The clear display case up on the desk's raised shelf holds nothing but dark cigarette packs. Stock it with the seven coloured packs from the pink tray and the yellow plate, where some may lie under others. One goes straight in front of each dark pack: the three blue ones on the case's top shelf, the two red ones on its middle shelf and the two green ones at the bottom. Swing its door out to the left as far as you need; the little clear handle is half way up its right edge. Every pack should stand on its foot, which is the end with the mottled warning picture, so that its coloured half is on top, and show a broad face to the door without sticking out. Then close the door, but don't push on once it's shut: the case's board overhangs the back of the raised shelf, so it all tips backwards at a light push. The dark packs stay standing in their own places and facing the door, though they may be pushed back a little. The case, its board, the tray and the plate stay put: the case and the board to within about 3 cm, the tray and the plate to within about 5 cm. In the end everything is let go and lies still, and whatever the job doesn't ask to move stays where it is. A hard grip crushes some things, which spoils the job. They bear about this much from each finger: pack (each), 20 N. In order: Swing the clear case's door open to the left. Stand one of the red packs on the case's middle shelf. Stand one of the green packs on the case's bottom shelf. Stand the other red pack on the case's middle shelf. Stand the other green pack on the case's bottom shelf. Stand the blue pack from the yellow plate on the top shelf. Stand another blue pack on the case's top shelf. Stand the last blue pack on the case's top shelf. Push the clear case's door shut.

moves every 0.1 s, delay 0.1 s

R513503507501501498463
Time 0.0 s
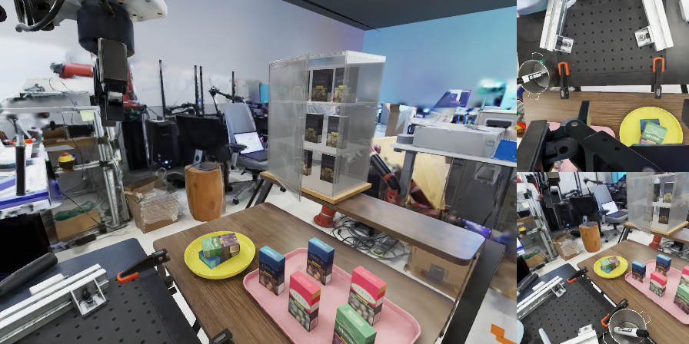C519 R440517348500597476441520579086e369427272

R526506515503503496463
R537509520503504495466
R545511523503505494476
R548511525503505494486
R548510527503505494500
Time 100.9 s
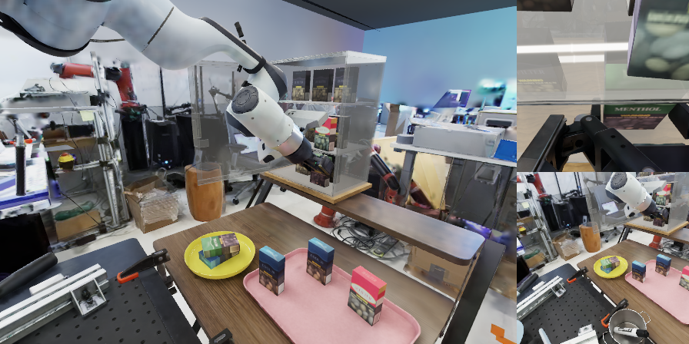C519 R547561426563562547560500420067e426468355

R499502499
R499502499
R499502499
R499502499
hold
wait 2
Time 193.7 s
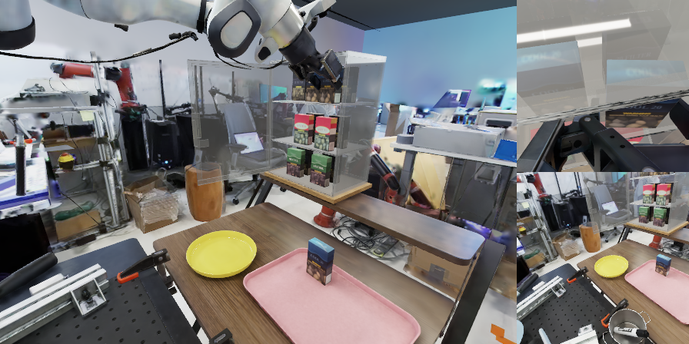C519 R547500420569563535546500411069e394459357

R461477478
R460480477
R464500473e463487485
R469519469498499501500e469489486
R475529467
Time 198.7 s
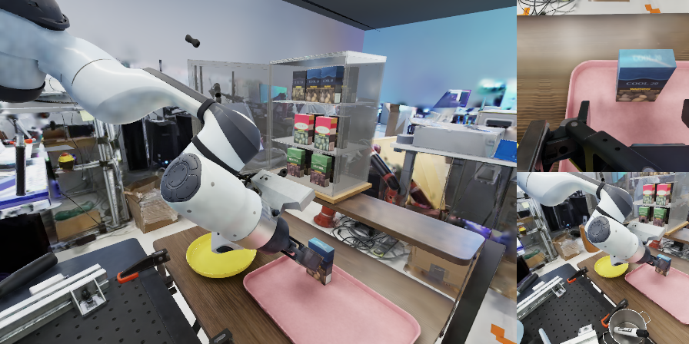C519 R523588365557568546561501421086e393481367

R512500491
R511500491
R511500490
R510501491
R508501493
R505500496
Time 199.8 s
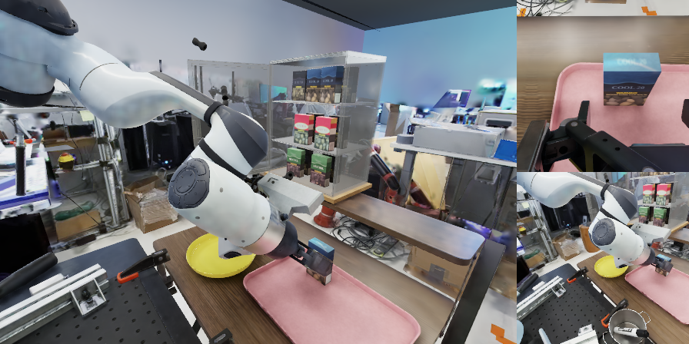C519 R527589362558568545562500421086e396483367

R498498500
R498498500
R498498500
R498499499
R498499499
R498500498
R499500498
R499500498
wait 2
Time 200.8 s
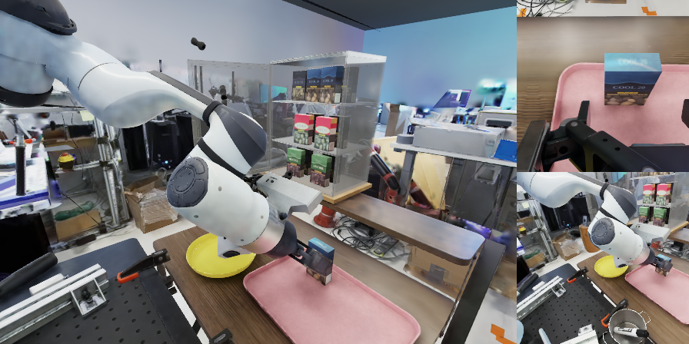C519 R526589362558568545561500421086e396483367

hold
R509510507
R518520514500501499500
R522524517
R524529515e527519502
R525529511e529517501
R523524507
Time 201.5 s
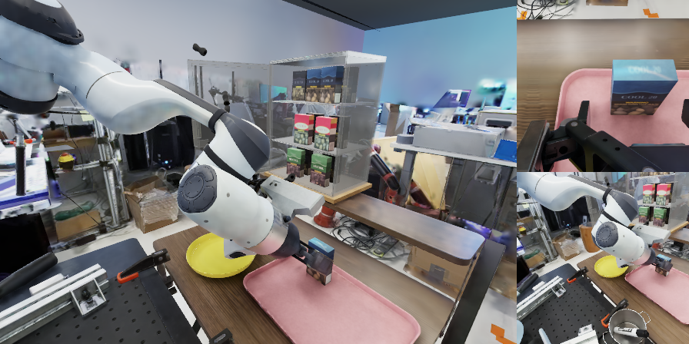C519 R529592366559567546561500421086e397486368

R520518506
R515512503499502500466
R510509502499501500466
R507508502499501500469
R506508501500501500479
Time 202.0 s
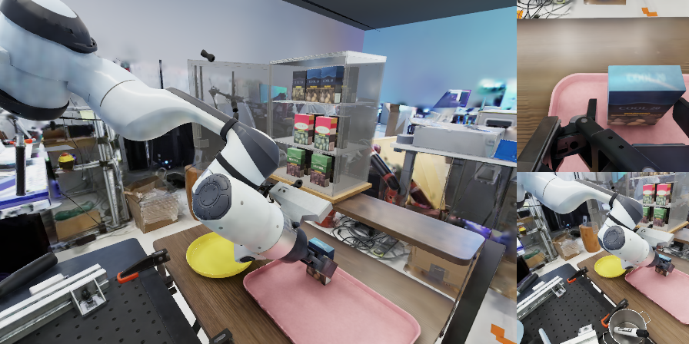C519 R533596368559567545561500421068e402489368

R506508500500501500489
R505508500
R505508500
R504506500
R503504499
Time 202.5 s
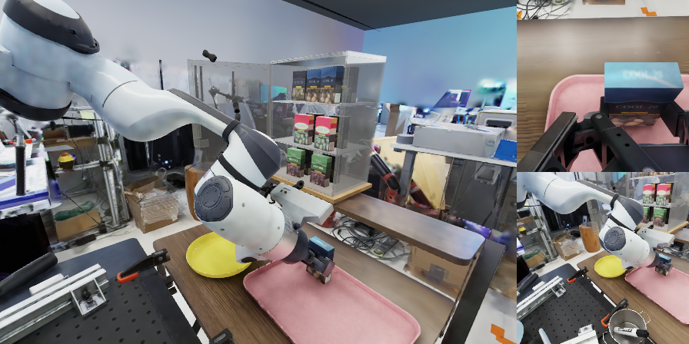C519 R534597369559567545560501420052e403490368

R501502499
hold
hold
hold
R499492500
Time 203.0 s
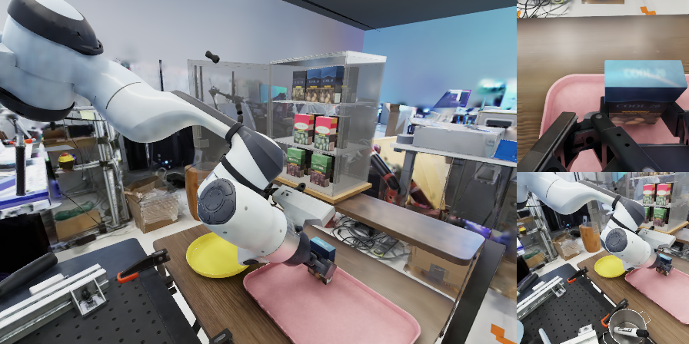C519 R535598369559567545560500420052e405490368

R499485500
R494466497
R489447495e488448489
R486452496e489449489
R483464499
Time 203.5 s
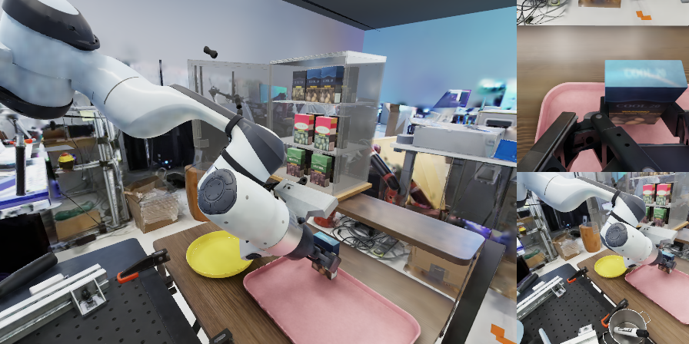C519 R537592367561566543560497420052e404488368

R483479500502500503500
R485488500501499503500
R489491501
R493493503
R497495504
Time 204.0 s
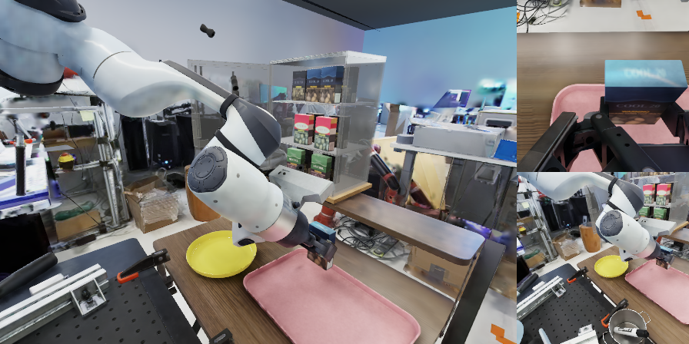C519 R533586366560568543560499420052e402478366

R500497503
R502499502
R503500500
R503501500
R503501500
R502501500
R502501500
R502501500
R502501501
R502502501
R502502501
R490486513500500501500
R479470524499500502500
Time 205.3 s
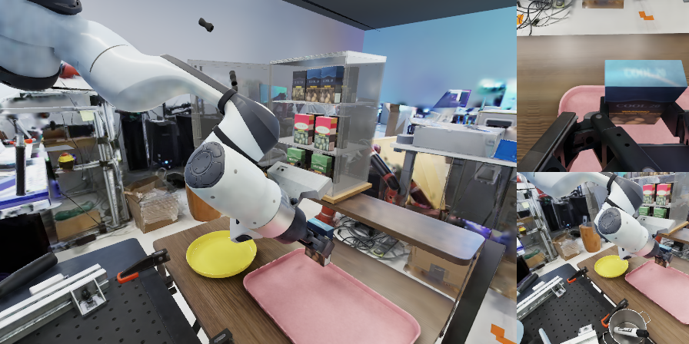C519 R532584367559567544560500420052e400475365

R470456538499501503500
R463447546500502504500
R464445552501502504500e473438469
R469445552502502504500e485438466
R479445552503501504500
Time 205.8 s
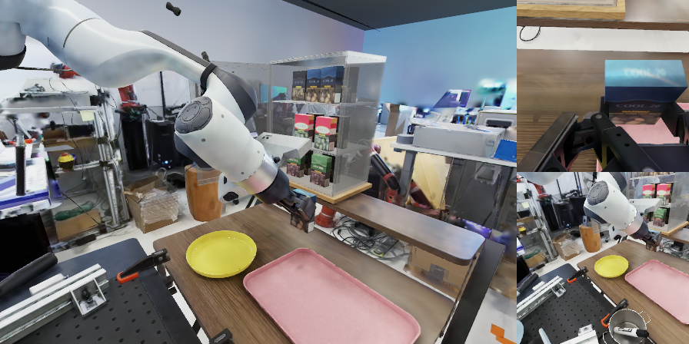C519 R524570382558570543562497422052e390466361

R487443553504501503500
R492440552505500502500
R493439552506499501500
R492437550506497501500
R491436548506497500500e512459464
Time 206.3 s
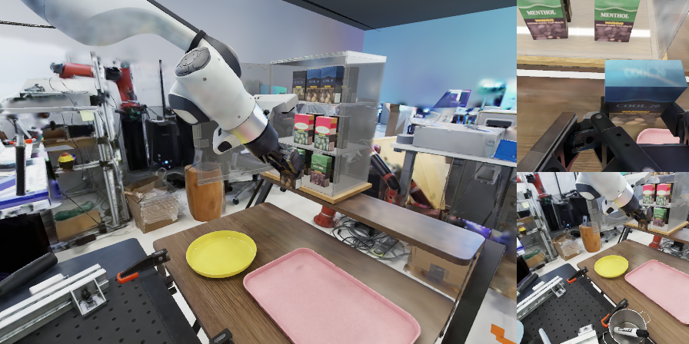C519 R520550402555570545565498424052e389452351

R489433546506496499500e512460462
R487432545507496499500
R484431544507495499500
R482431543507495499500
R481431542507496498500
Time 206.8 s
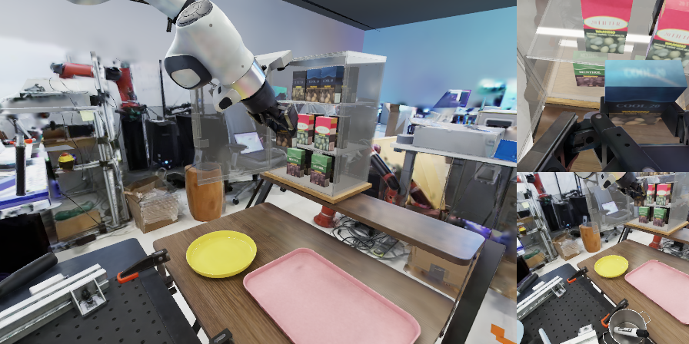C519 R518527418554566552571498429052e391442342

R481431542507496498500
R489435545506497498500e499488485
R497439548505497498500e500498498
R500458535504499499500
R500476522504500500500
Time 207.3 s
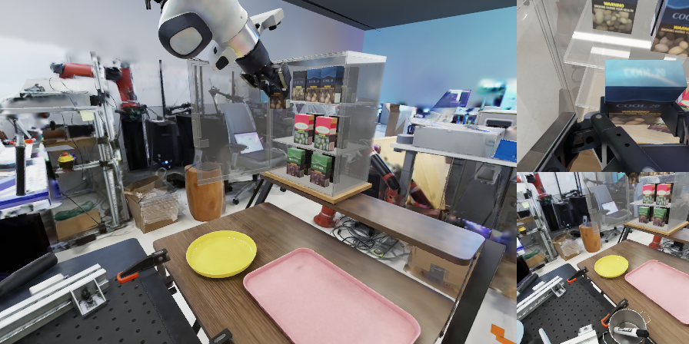C519 R514503434553561558575498434052e391437336

R500492511
R500499506
R499500506
R498500507
R498500507
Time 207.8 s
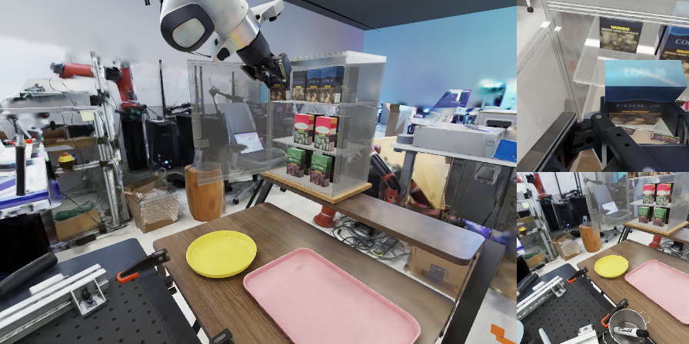C519 R514499436553560560575499434052e391437336

R499500506
R500500504
R501500502
hold
hold
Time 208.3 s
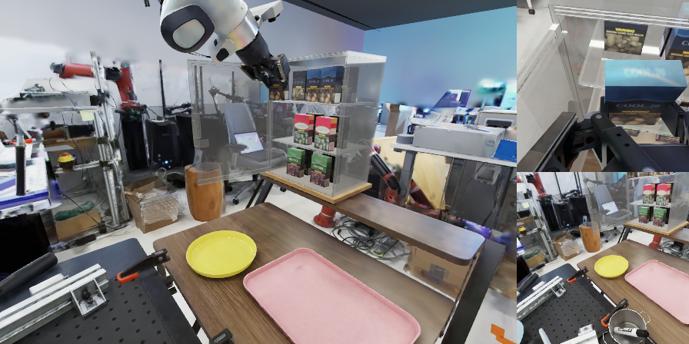C519 R514499438553560560575500434052e391437337

hold
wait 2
R506500506
R512501513
R519501519
R522501521
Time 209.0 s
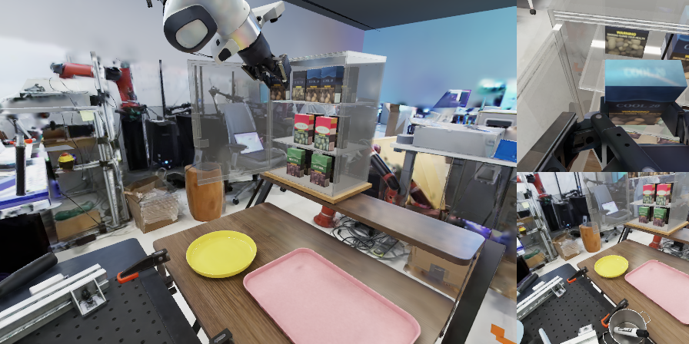C519 R515499440552560561575501434052e392438338

R518502517
R515502516
R513501515
R511499514
R510498512
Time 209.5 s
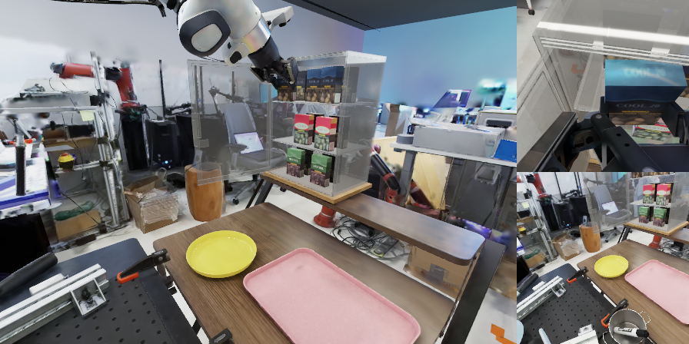C519 R521500445552561560575500434052e395444345

R509498511
R509498510
R507498508
R505500506
R503503504
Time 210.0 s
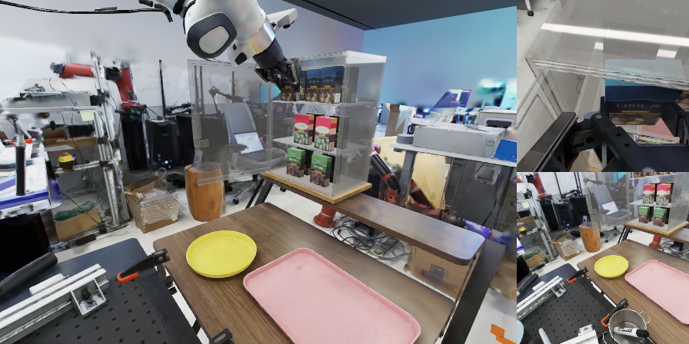C519 R524500449553560560575500434052e397447348

R501502503
R501502502
R500502501
hold
hold
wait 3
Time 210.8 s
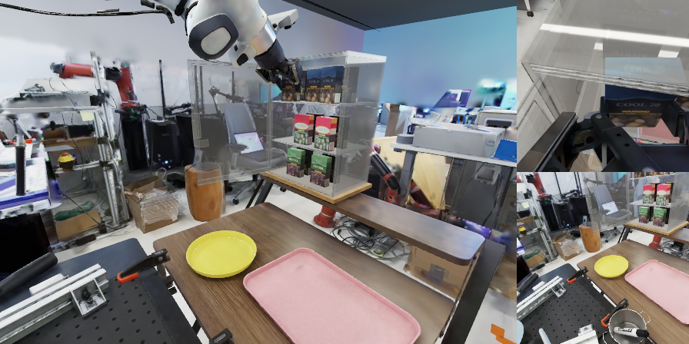C519 R525500449553560560575500434052e398448348

hold
hold
hold
hold
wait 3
R500498500
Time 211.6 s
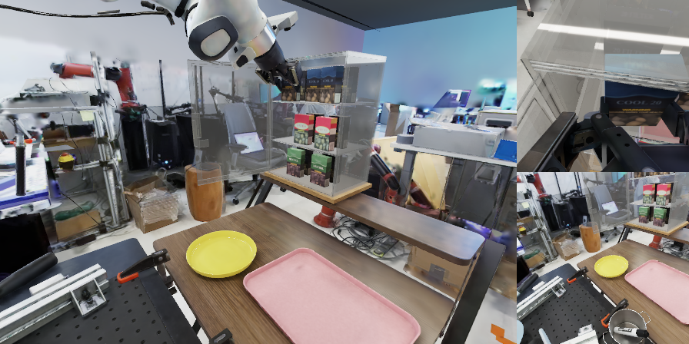C519 R524501449553560560575500434052e398448349

R500498499
R500498499501500499512
R500498499501500499512
R501498499500500499510
R501498499
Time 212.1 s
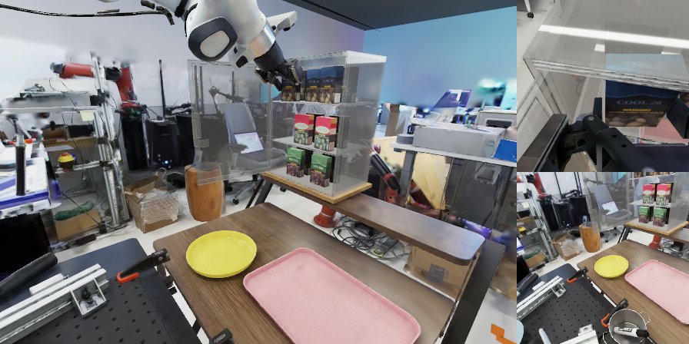C519 R525501450553559560575500434064e398448349

hold
hold
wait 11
R491495491
R484489483
R474483474
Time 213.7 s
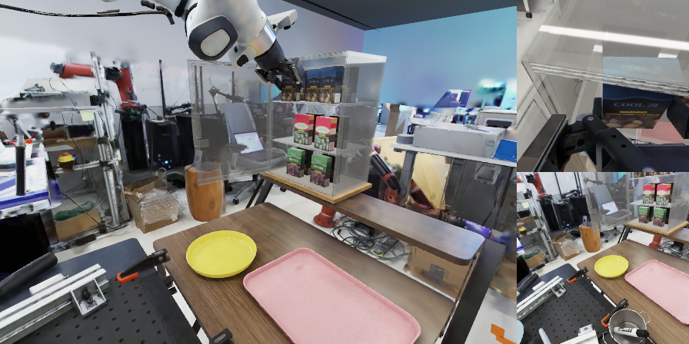C519 R525500449554559560575499434064e398448349

R465481467
R463484466501500503500
R462493470501492505500
R464500475500484507500
R467506480499478507460
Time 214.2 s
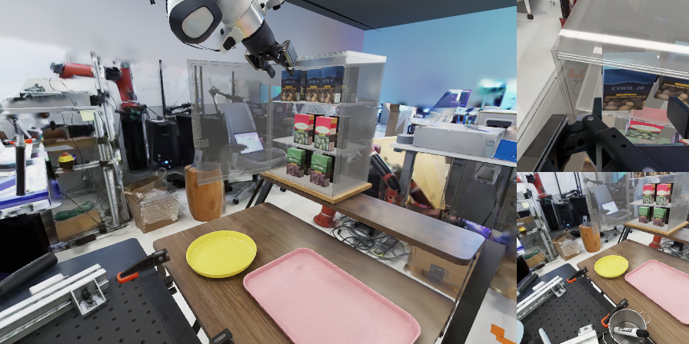C519 R517492441553559561577497436064e392438338

R469507484500473508460
R466507487500471508460e535468439
R464507488501470506460
R461505488501470505468
R458504487502469504478
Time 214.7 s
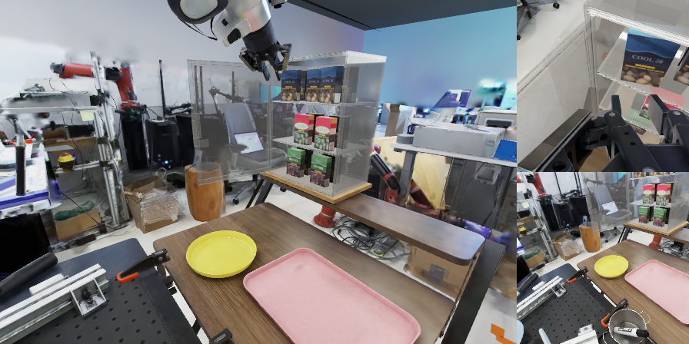C519 R510494435530564571592499461027e400429322

R455504484500470503487
R453505482500470502500
R450506480498471500500
R446507480497471499500
R442507480495473497500
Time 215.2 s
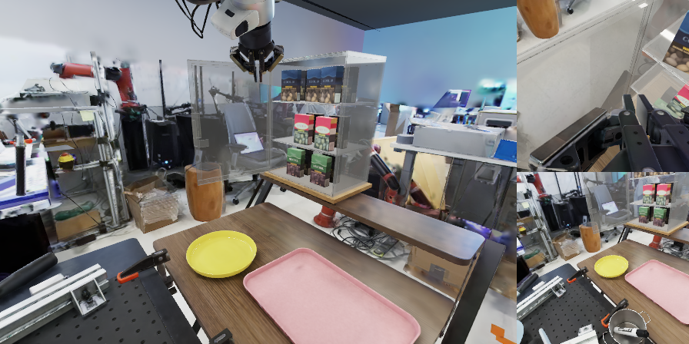C519 R499495429508567574600498492009e409424307

R440506480494474496500
R454505484496482498500
R456504482494484498500
R455507479491485496500
R462508482491489497500
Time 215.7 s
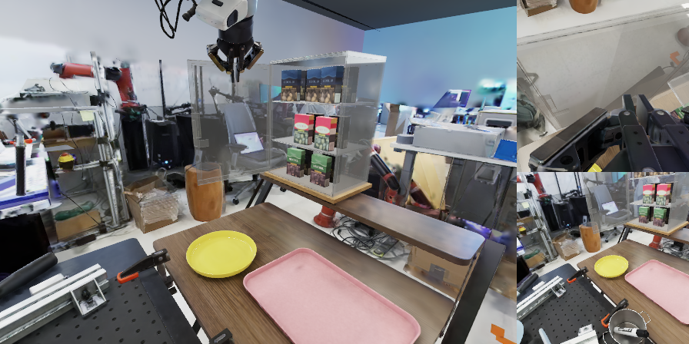C519 R482495422492573567597489524009e417423288

R459509482490489496500
R456510479488488494500
R463511481489491496500
R460510480488491495500
R458511478486490493500
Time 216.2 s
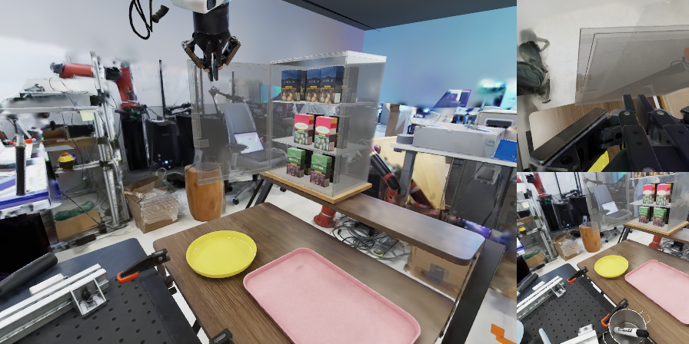C519 R469495417490582557590483541009e415423280

R466511481488493495500e488499490
R463511482486493493500e486498491
R461512480484492491500
R457513480482491489500
R455513482481491488500
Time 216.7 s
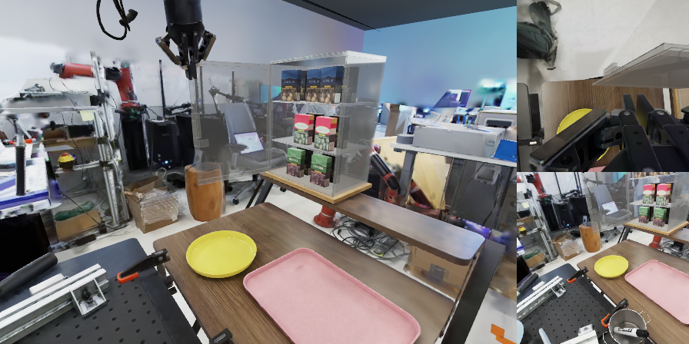C519 R456494412496590542580478555009e411423276

R458514486480491487500
R462515490480492486500
R471516499480492485500
R478516508480493484500
R488518520479493484500
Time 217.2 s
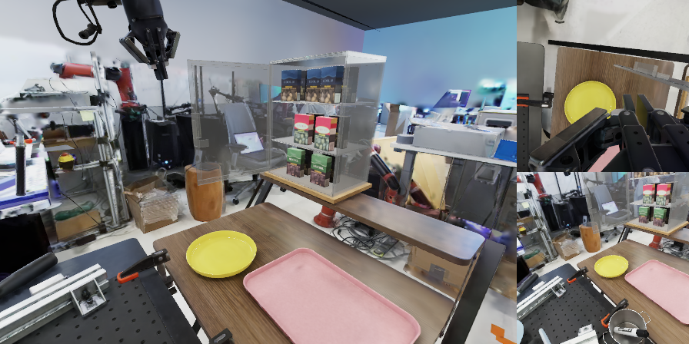C519 R440495409510597524566476571009e407422278

R494521529478493484500
R502524538478493484500
R507526543477493483500
R514527546477493484500
R519528548477492484500
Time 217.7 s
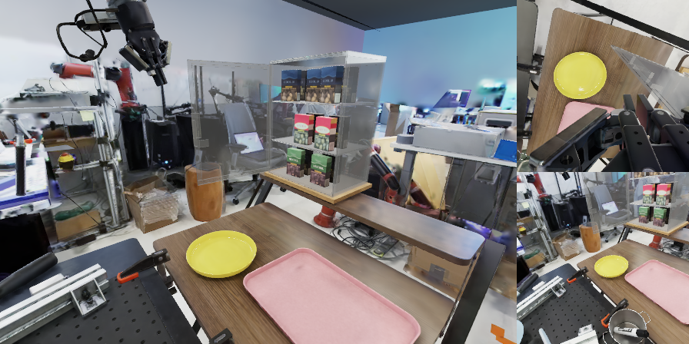C519 R438498416528596507553478582009e403421293

R517523539482494488500
R521523537482494489500
R522521533482494490500
R523519530483494490500
R524519525485495491500
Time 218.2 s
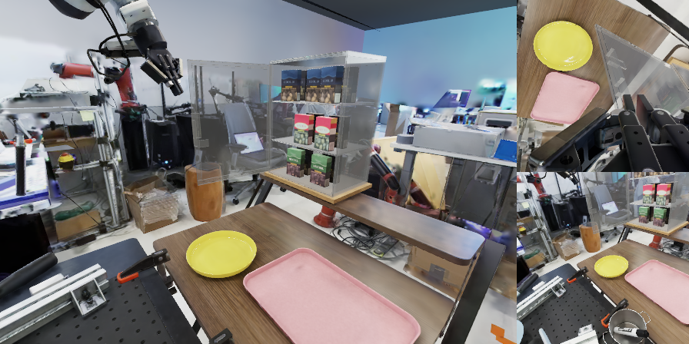C519 R445504431546588492541487590009e399427318

R523519519487496493500
R521517514488497494500
R519515510489498496500
R515513508491498497500e503516526
R513513506492499497500e503515522
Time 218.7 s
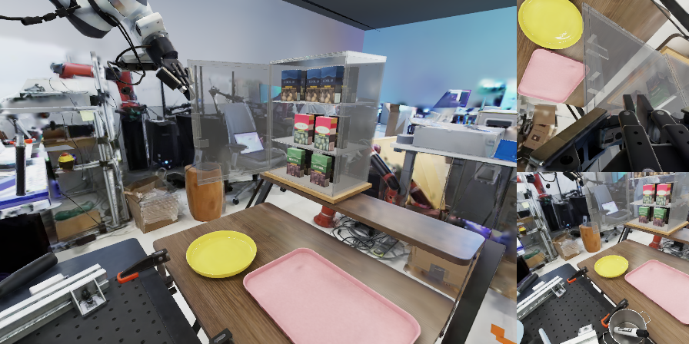C519 R452507437554583485536493593009e397432330

R511513505492499498500
R509514504492499498500
R508515504492498498500
R506515504493499499500
R503514502494499500500
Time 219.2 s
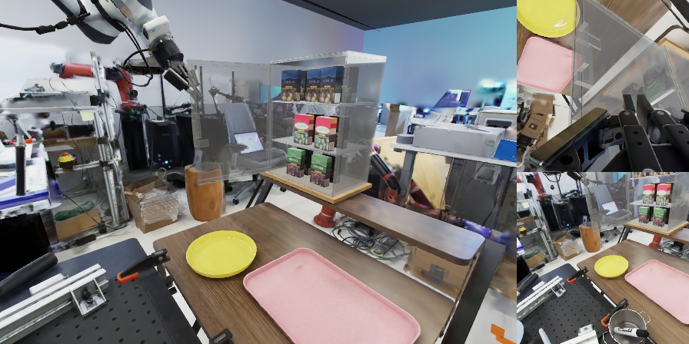C519 R456508439558580483534496594009e398435333

R501513501494500500500
R500512500495500500500
R500512500495500500500
R500512499495500500500
R500511500496500500500
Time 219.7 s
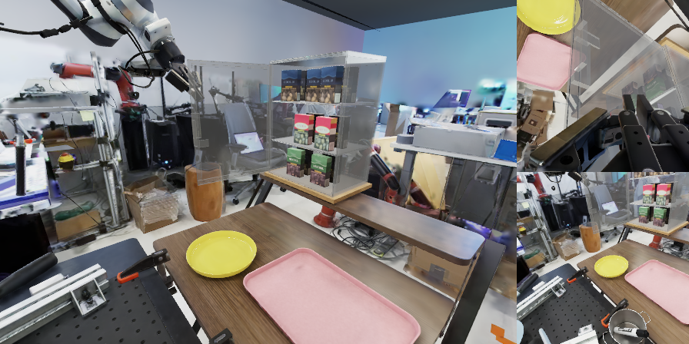C519 R457509439558579481534498594009e398436335

R500508501
R500504501
hold
R499498499
R499498499
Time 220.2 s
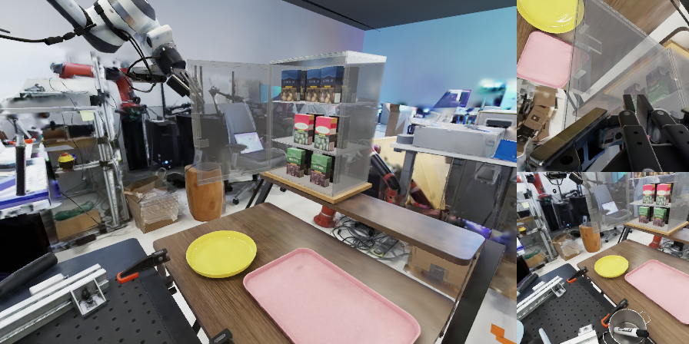C519 R457512440559578479533500594009e398438338

R499499499
R499500498
R499500498
R498500498
R498500498
R498500498
R499500498
R505500487
R511500476
R515500466500497501500
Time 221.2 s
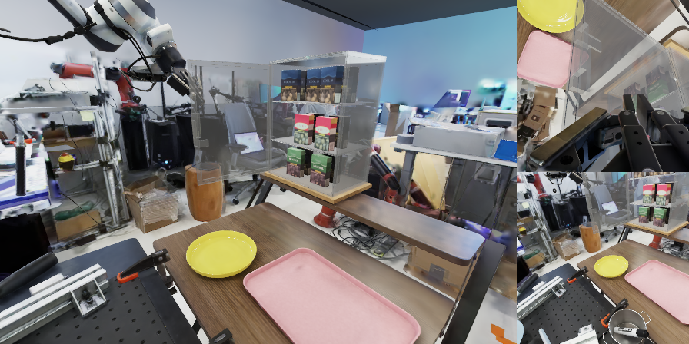C519 R457511439559578478534501594009e398437337

R518500462501494501500
R522500459502490500500
R524501456502487500500
R523502457501487500500
R525503457501487500500
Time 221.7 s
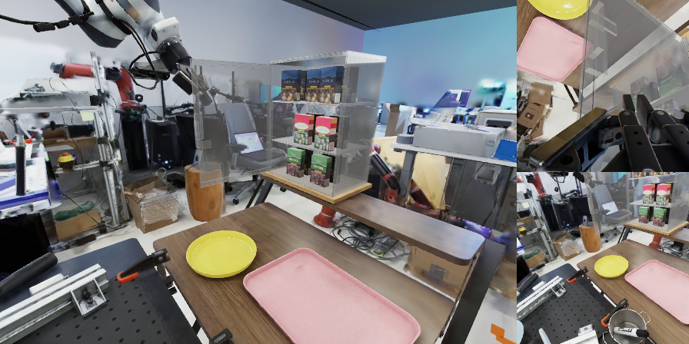C519 R466510427559579482528502596009e401430326

R527503459502487500500
R526504463502487500500
R530504465502487500500
R532504467502486500500
R531503471502487500500
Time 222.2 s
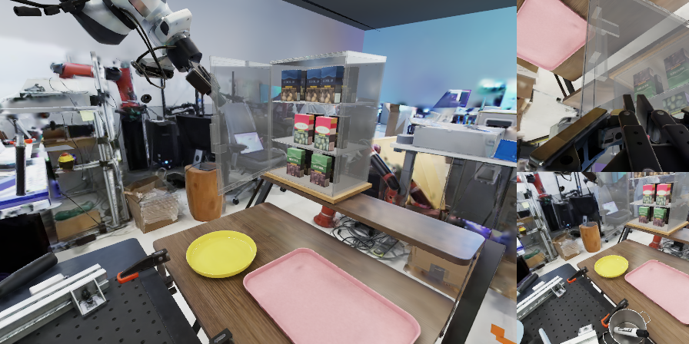C519 R477510414561579490515502599009e404424311

R534503474501487500500
R536503476501486500500
R535503480501487500500
R539503483501487500500
R541503486501487500500
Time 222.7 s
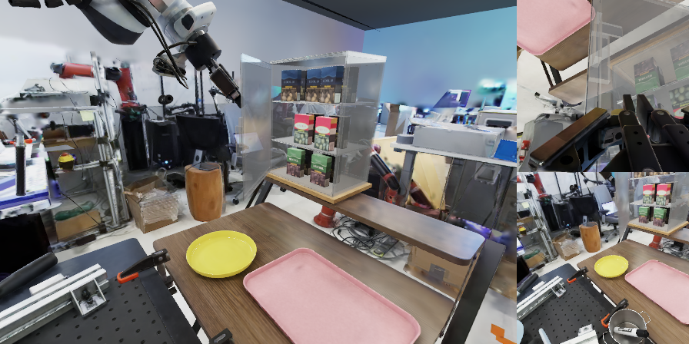C519 R491511405561579498501501600009e406423302

R539502489501487499500
R542502492501487499500
R544503495501487499500
R542503497501488499500
R545505502500488500500
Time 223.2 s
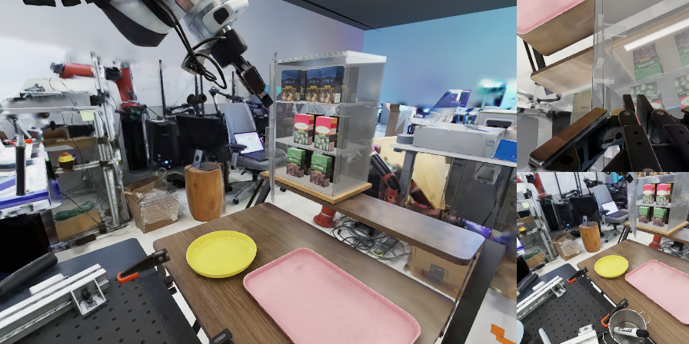C519 R507510401561579508486501599009e409423300

R547506507500488500500
R546505511500489500500
R550504516500489499500
R550504519500489498500
R548503520500490498500
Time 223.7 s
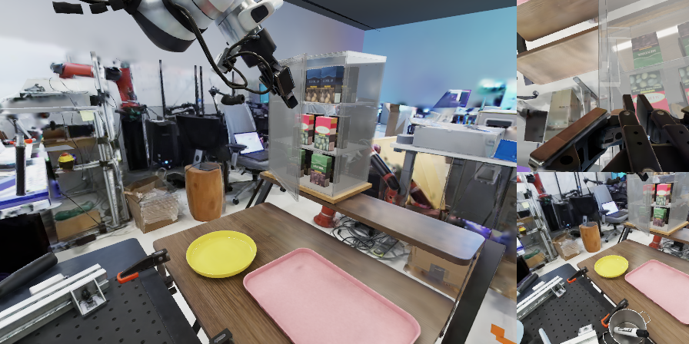C519 R521510401557580517472499596009e412424305

R537503517500493497500
R532503517500494497500
R527502518500494497500
R525501517500494498500
R524501515500495498500
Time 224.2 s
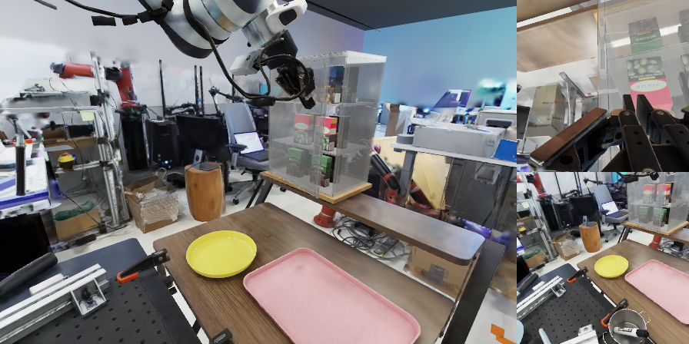C519 R532511405556580522464500593009e416427313

R522501514500496498500
R520501513500496498500
R519502513500496498500
R518502512501497498500
R518502512501497498500
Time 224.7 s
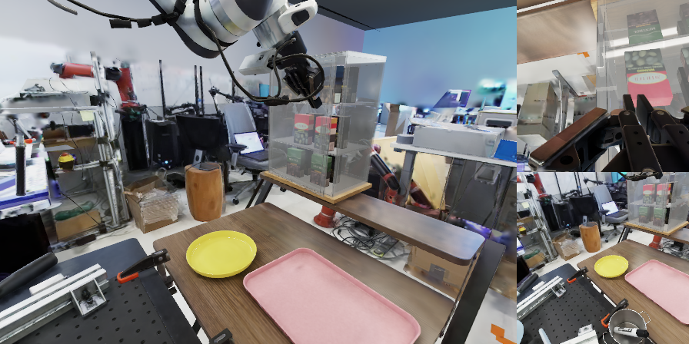C519 R536511407555580524460500592009e418429316

R516502510501498498500
R513501509
R511501508
R509501507
R508501507
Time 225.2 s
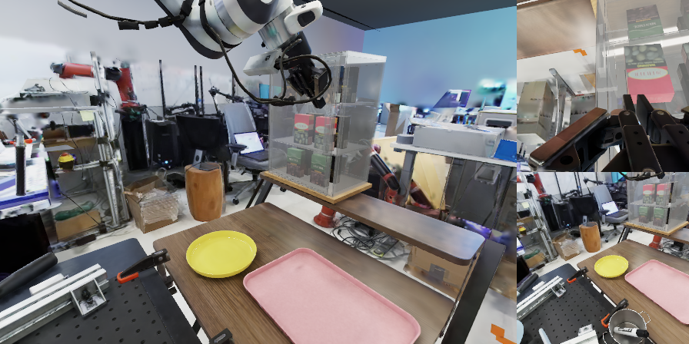C519 R538511408555580525458500591009e420430318

R508502506
R507502505
R505502504
R503501502
hold
